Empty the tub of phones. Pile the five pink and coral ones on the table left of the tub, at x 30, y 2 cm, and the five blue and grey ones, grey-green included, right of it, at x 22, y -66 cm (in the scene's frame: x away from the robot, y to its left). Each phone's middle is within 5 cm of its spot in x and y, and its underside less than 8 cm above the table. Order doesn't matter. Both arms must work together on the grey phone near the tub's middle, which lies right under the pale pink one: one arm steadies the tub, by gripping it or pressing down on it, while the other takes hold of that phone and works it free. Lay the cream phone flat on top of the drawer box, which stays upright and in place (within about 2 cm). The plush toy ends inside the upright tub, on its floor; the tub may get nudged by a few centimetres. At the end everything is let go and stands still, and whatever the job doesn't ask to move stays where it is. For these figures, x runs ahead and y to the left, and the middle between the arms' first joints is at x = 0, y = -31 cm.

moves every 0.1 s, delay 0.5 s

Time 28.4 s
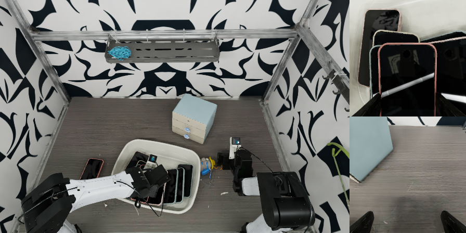C552 R563717366499553585600499502091 L468717327488589545594524477074

R457485478485505505500 L488449510505500488490
R464491477486508505500 L478449511503500490490
R472502476485510503500 L471455509500501494490
R486508481487510501500 L479469504499502497490
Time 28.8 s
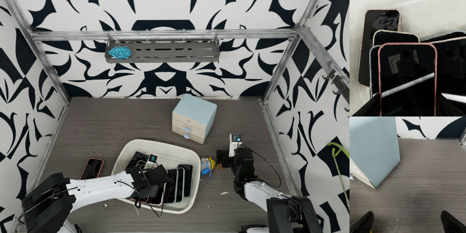C552 R559705363497549587600500503091 L468717328488589545594524477074

R485505485490510502500 L478472503498503498490
R481505486491509502500 L475472503498504497490
R471504484491508502500 L467467506498503496490
R478501488494507502500 L474469505500503495490
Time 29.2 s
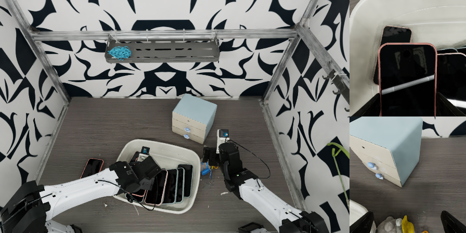C552 R541697358492558581600507505091 L463703332496588548597514482074

R480501489494508502500 L476472505500504495490
R478502488494509502500 L473478506500505495490
R469501486493508502500 L466478509500505495490
R477501489495507502500 L475479507501505495490
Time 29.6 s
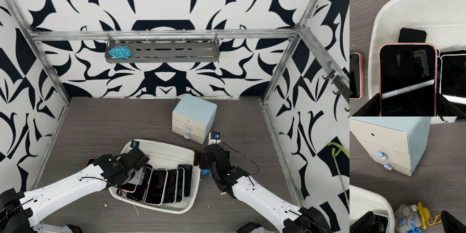C552 R531698353493565576600510501091 L453698334495589545598513484074

R481501489495508501500 L477486506501506495490
R479502488495508501500 L476493508501507495490
R470501486494507501500 L469496511502506494490
R477501489495506501500 L477496509504506495490
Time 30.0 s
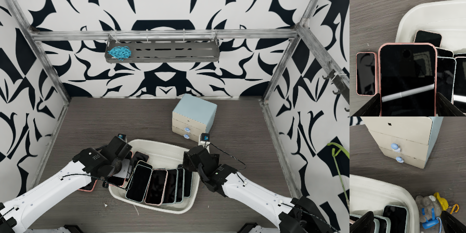C552 R520698349492569572599513498091 L442693337497590543599510486074

R480501489495507501500 L483503509504507495490
R479502488495508500500 L484510511505508494490
R471501486494507500500 L479515514505506494490
R478502488495506500500 L483510513506505495490
